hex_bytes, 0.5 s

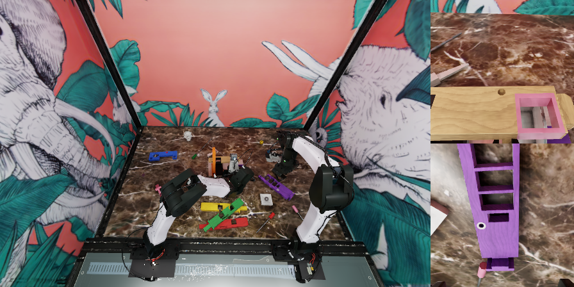R 346 758 432, 10 98 -14, 76 2 65, 77. L 96 790 510, -3 40 92, 100 -1 4, 8. Camera 874, 1 77 64, 100 -1 0

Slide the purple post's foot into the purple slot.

7D47F98427AB77A7CD33F800801805800800800F2B
